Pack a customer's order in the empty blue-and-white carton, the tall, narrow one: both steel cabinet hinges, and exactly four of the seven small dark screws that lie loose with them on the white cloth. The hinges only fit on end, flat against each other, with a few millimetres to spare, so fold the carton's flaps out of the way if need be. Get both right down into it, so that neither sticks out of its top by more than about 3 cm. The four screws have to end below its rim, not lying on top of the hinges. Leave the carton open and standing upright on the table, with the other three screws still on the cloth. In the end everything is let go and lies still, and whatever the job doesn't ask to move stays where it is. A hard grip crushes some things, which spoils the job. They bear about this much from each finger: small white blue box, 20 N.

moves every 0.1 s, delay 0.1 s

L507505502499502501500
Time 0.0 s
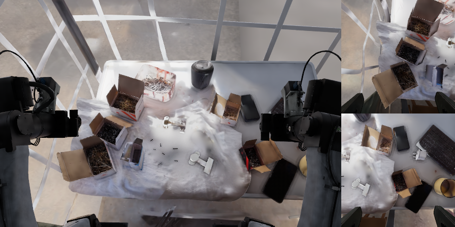C562 R569648324507586550600495496092 L420645327504588547600497497092

L514511504497505501500
L524519507495508502488
L529522511495509503488
L525521510495507503494
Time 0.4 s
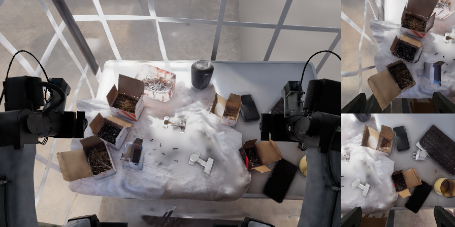C562 R569648324507586550600495496092 L426649328506590543599498489084

L524522509494507504490
L526523510494508504490
L529525511494509504500
L530526511494509504490
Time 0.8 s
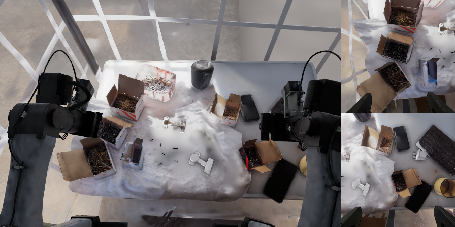C562 R569648324507586550600495496092 L436656331508593536597500477071

L531526511494509504491
L530525511494509504500
L531526510494509504490
L531527510494510504490
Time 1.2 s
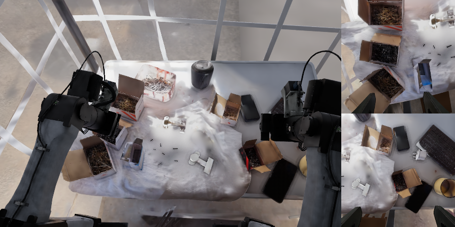C562 R569648324507586550600495496092 L447664335509596528594501465060

L531526510494510504495
L531527511494510504490
L532525512494511504490
L533522513495511504500
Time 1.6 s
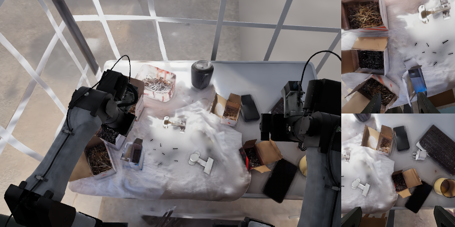C562 R569648324507586550600495496092 L458674337507598517589501454045

L532520515497512503492
L531521515498513503492
L530522515498513502500
L526527513497513502495
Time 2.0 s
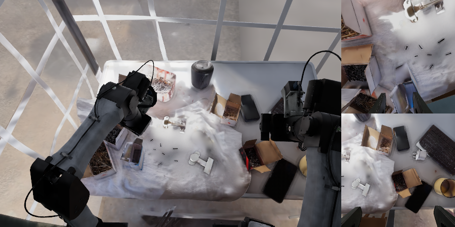C562 R569648324507586550600495496092 L468684339505600508582501443036

L523531512497513502495
L520532510497512502500
L515535508497512502500
L511534505497511502500
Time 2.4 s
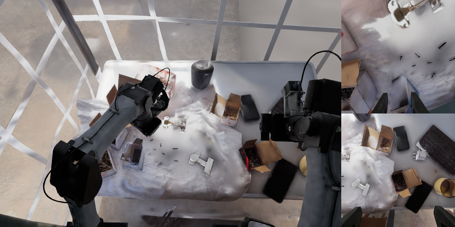C562 R569648324507586550600495496092 L474696342502600502575500434031

L506533502496510502500
L504531498496508502500
L504527498496507501500
L503523497497506501500
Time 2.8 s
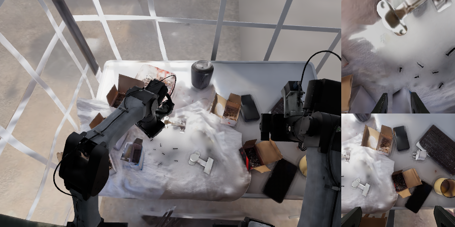C562 R569648324507586550600495496092 L476705344500600499570499428031

L503519497497506501500
L503517497497505500500
L503516498498504500500
L503515497498504500500
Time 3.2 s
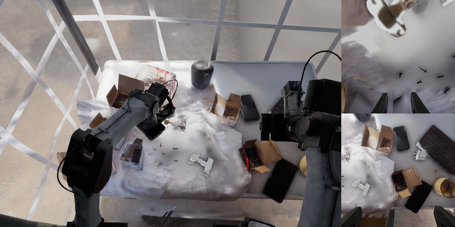C562 R569648324507586550600495496092 L476710344499600498567499426031

L503515497497504500500
L503515497497504500500
L503513497498503500500
L503509497
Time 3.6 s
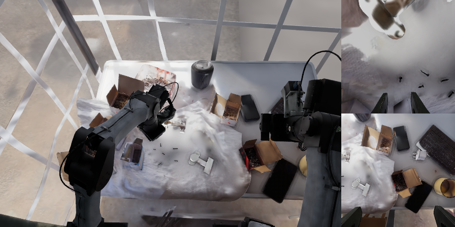C562 R569648324507586550600495496092 L476713344499600497565498424031

L503506498
L503506498
L503506498
L503506498
L503505497
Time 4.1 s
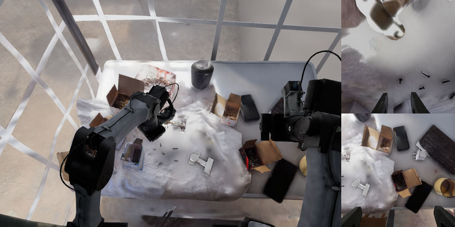C562 R569648324507586550600495496092 L476713344499600497564498424031

L502504498
L502502499
hold
hold
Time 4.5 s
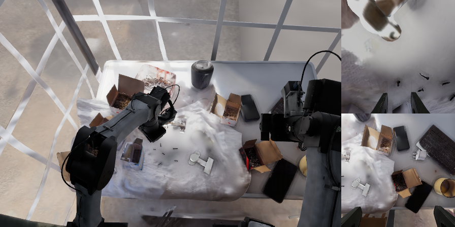C562 R569648324507586550600495496092 L476715343499600495564497423031

hold
L499502500
L498505499
L498506499
L497507499
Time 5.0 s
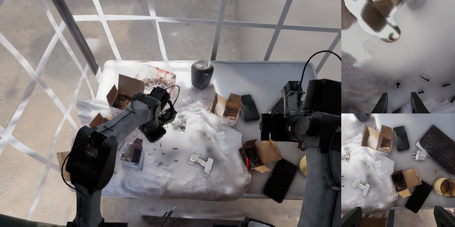C562 R569648324507587550600495496092 L476716343499600496564497423031

L497507500
L496507499
L496507500
L496507500
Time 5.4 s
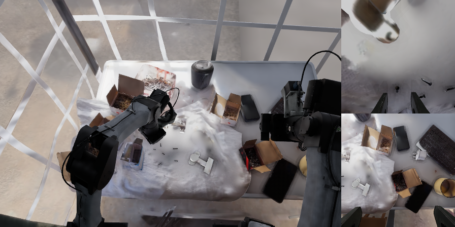C562 R569648324507587550600495496092 L476718343499600496563497423031

L497507500
L497507500
L497508500
L496507500
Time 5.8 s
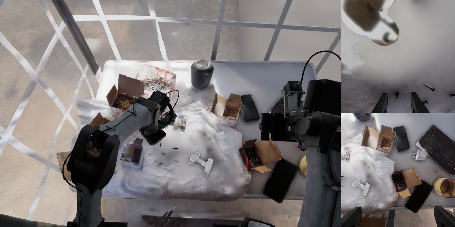C562 R569648324507587550600495496092 L476721342499600496563497422031

L496507499
L500500500500500500500
hold
L499499500
L499498500
L499497500
L499496500
L499496500
L499495500
L498494500
L498493500
L498492501
L499492501
L499492502501500499495
L499492502501500499495
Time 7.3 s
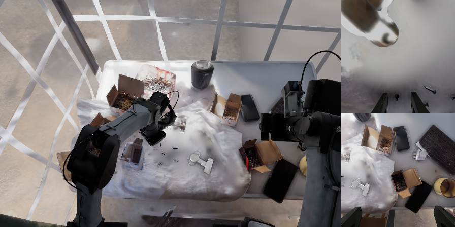C562 R569648324507587550600495496092 L476721342499600496563497422030

L499492502501500500492
L499492501501499500492
L499492503501499500492
L500492504502499499492
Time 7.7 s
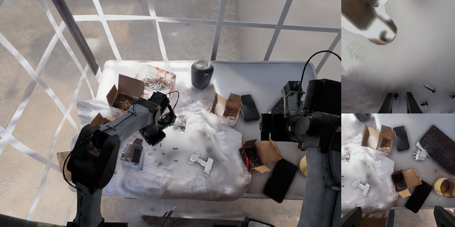C562 R569648324507587550600495496092 L476721342499600495563497422019

L501492505502499499492
L502492505503500499494
L502493505503500499495
L501494503502500499495
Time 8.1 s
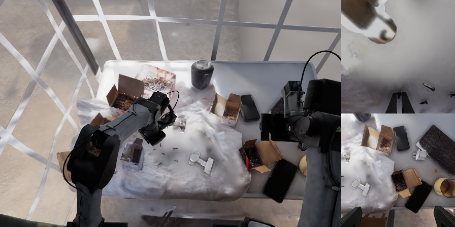C562 R569648324507587550600495496092 L476721342499600495563497422007

L500495502501500499495
L501497502
hold
hold
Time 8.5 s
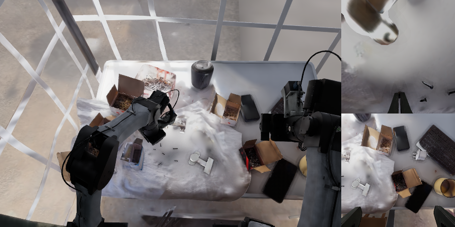C562 R569648324507587550600495496092 L476719343500600496563497422004

L499488499500504501506
L499476498500507502500
L499458499500513503500
L498447501501517503500
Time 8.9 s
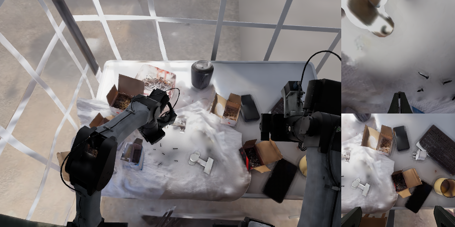C562 R569648324507587550600495496092 L475714341498600494560496420004

L497447499502521503500
L496452496503524504500
L494463491502526505500
L492471489501526506500
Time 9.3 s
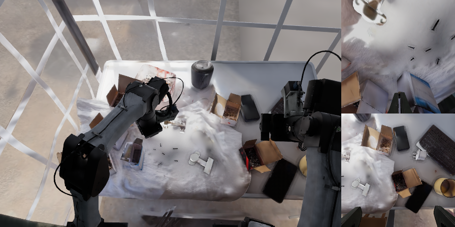C562 R569648324507587550600495496092 L474696339495600494544497410004

L489480486500526507500
L488485484500526507500
L488491483500525507500
L486497480498523507500
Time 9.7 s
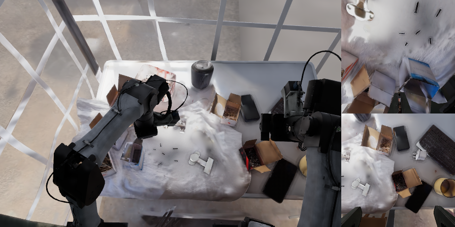C562 R569648324507587550600495496092 L472688336490599497524499403004

L486504480497520508500
L487508483496516508500
L489509486497513507500
L490510487497511506500
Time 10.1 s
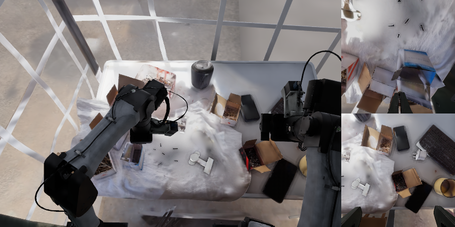C562 R569648324507587550600495496092 L470685331487599500504501400004

L491509488497510506500
L491509488497510505500
L491509488497509505500
L493509490498507505500
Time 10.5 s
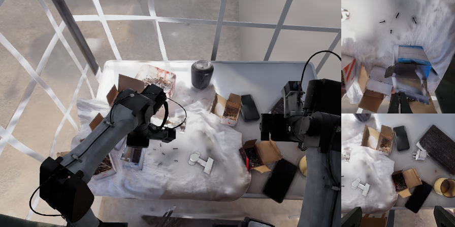C562 R569648324507587550600495496092 L467685327484599500494499400004

L496509494498505504500
L497509496498504504500
L496510497498502504500
L496510497498502503500
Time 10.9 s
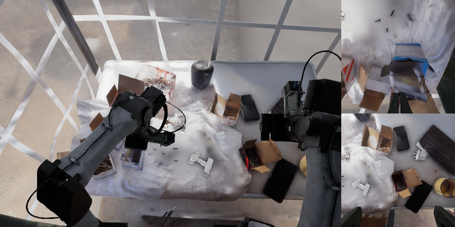C562 R569648324507587550600495496092 L467685326483598501490499401004

L497510497498502503500
L498507498499501503500
L499504499
L499504500
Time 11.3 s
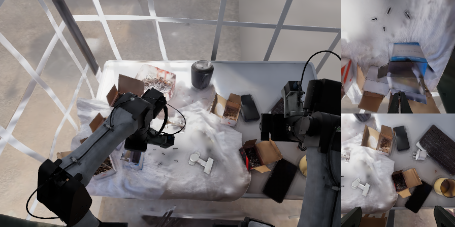C562 R569648324507587550600495496092 L466686325481598500488498401004

L499503501
L500502500
L500502500
L500502500
hold
hold
L500502500
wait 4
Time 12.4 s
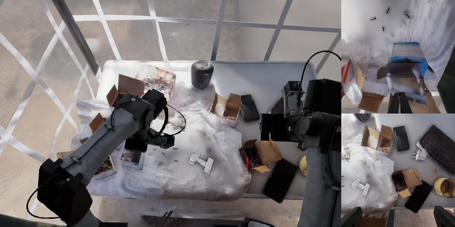C562 R569648324507587550600495496092 L466687325480598500488497401004

hold
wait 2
L497513499499500500490
L495524498498499500496
L494520497
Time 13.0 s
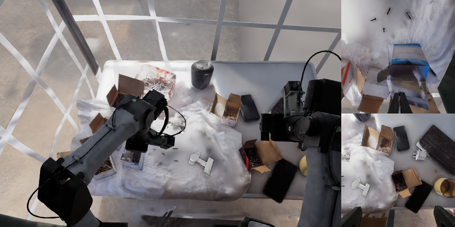C562 R569648324507587550600495496092 L466690325480598500488497401004

L495517498
L496517500
L495518499
L495512499
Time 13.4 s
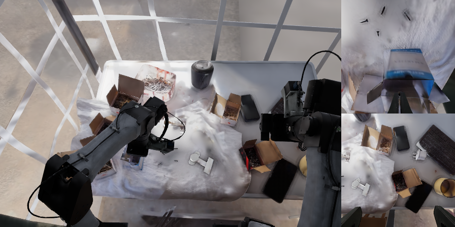C562 R569648324507587550600495496092 L465697324479598499488496401004

L496509500
L496508501
L496508501
L496508501
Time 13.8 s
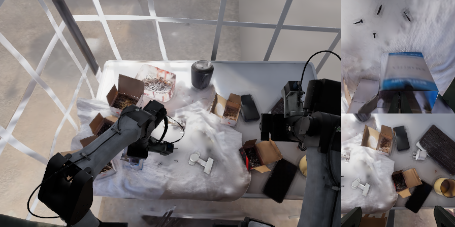C562 R569648324507587550600495496092 L465701324479598498489496401004

L497509501
L497509501
L497508501
L497504501499500500514
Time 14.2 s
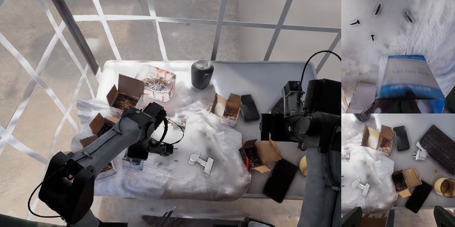C562 R569648324507587550600495496092 L464704324479598499489496401004

L497501501499500500511
L497500502500500499506
L497500502
L497500501
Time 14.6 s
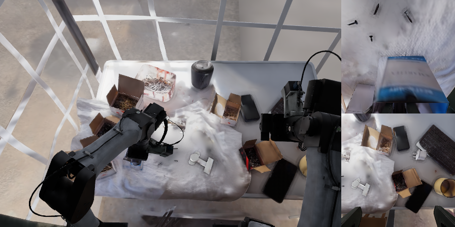C562 R569648324507587550600495496092 L464705324479598498489496401014

L499499501
hold
hold
hold
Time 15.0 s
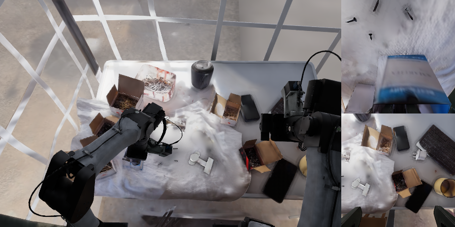C562 R569648324507587550600495496092 L463705324479598498489495401014

L501498500
hold
L501498500
hold
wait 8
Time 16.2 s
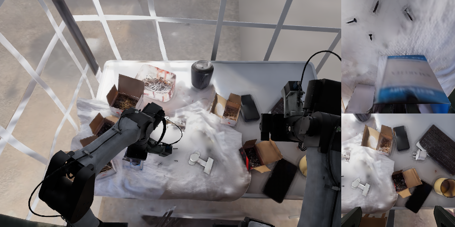C562 R569648324507587550600495496092 L464705324480598498489495401014

hold
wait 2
L501486500
L502473500
L516459505500504498507
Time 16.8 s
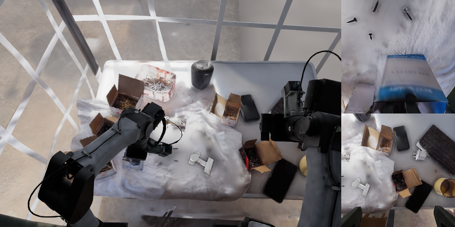C562 R569648324507587550600495496092 L463704323479598497489494401014

L529452510502508495507
L540469511501514493508
L547490508498519493500
L537506503494516496500
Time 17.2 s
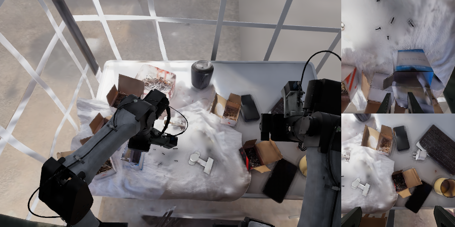C562 R569648324507587550600495496092 L471689327486599503481500402024

L535517501493517497500
L537520502494519496500
L533518501495517496500
L527528501496515496505
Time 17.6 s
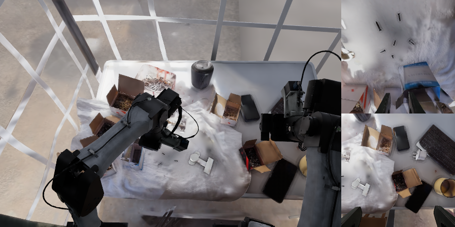C562 R569648324507587550600495496092 L481692328490600500466497406025

L519537501497513497505
L514547497495512498500
L506553490493510502500
L503550489493508502500
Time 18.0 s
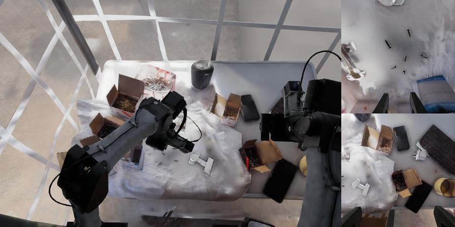C562 R569648324507587550600495496092 L487700331498600503455501411029

L502543489494507502500
L501536490494506502500
L500532491495504503500
L500530491495503503500
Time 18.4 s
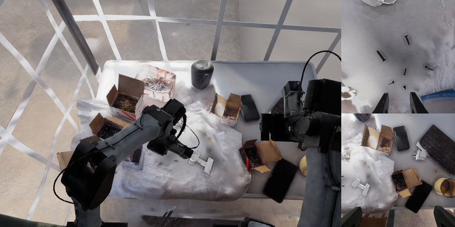C562 R569648324507587550600495496092 L488710330498600501451500413029

L500528491495502503500
L500526491495502503500
L500524492496502503500
L500523492496502503500
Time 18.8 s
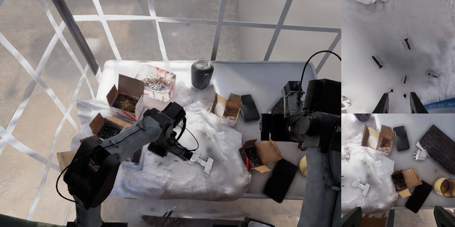C562 R569648324507587550600495496092 L488714330499600501450500413029

L499523491495502503500
L499523491495502503500
L499521491496502503500
L499518491496502503500
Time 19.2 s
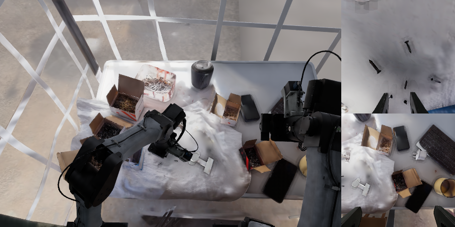C562 R569648324507587550600495496092 L488717330499600501450500413029

L499515492496501503500
L500514492496501503500
L500514492496501503500
L500514492496501503500
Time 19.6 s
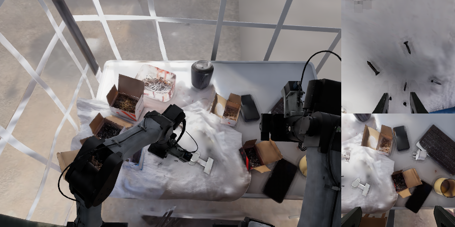C562 R569648324507587550600495496092 L487718330498600500450500413029

L500512493496501503500
L500507495
L500503498
hold
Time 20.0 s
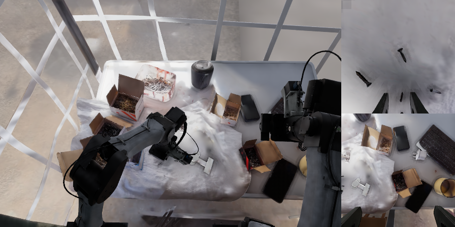C562 R569648324507587550600495496092 L487721328496600498449496414029

hold
L501500500500500500495
L501500500500500500495
L501500500500500500492
L501500500500500500492
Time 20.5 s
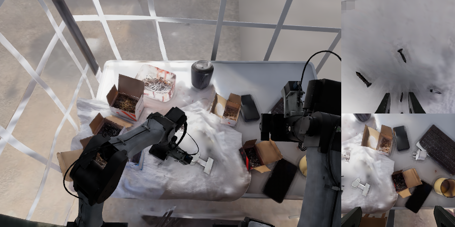C562 R569648324507587550600495496092 L488721328496600498449496414023

L501500500500500500492
L500500501500500500492
L500500501500500500493
L500500501500500500495
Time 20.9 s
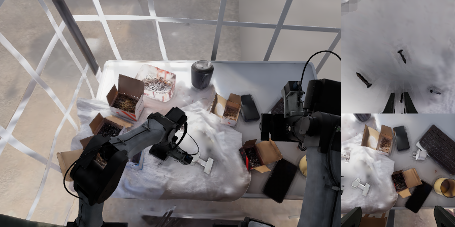C562 R569648324507587550600495496092 L488721328496600498449496414011

L500500501500500500495
L500500501500500500495
hold
hold
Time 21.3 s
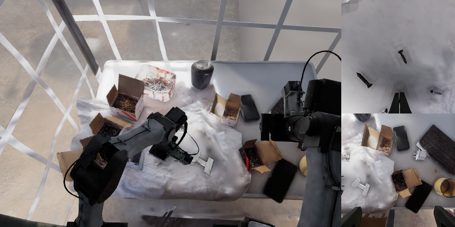C562 R569648324507587550600495496092 L488721328496600498449496414003

hold
L500500500500500500506
L498487500501498500500
L495474499501496501500
L493454499502493502500
L494436504506490501500
L489424506510486501500
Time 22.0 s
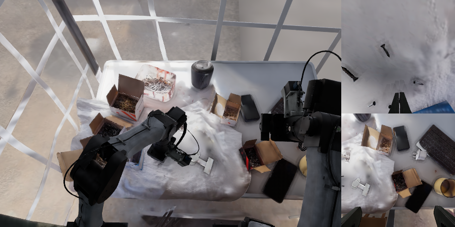C562 R569648324507587550600495496092 L485716324490599490452487413003

L484421505513483501500
L472433500513480503500
L462446495512478505500
L464464496510480505500
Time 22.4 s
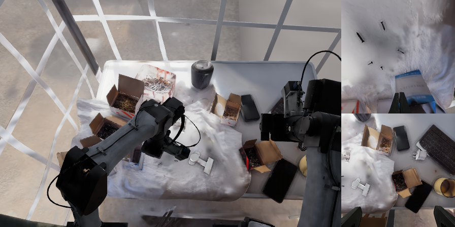C562 R569648324507587550600495496092 L479697322486599493465488407003

L470478499509484504500
L475488498507488504500
L477492495505491504500
L479491496505492503500
